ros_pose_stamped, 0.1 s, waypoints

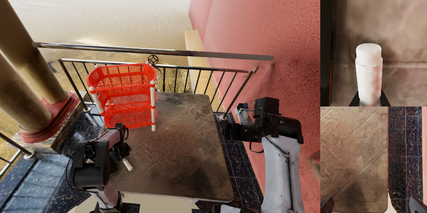R 280 -277 306, 47 1 -88, 0 -100 -1, 95. L 250 259 16, -7 -2 -100, 71 -71 -3, 21. Camera -72 35 814, 69 4 -72, 7 -100 2
right_pose: {position: {x: 0.2797, y: -0.2770, z: 0.3057}, orientation: {x: -0.970, y: 0.000, z: -0.244, w: 0.005}}
right_gripper: {position: 0.0946}
left_pose: {position: {x: 0.2501, y: 0.2589, z: 0.0164}, orientation: {x: -0.923, y: -0.384, z: 0.035, w: 0.004}}
left_gripper: {position: 0.0206}

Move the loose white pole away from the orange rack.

left_pose: {position: {x: 0.2650, y: 0.2604, z: 0.0125}, orientation: {x: -0.928, y: -0.372, z: 0.004, w: -0.002}}
left_gripper: {position: 0.0461}
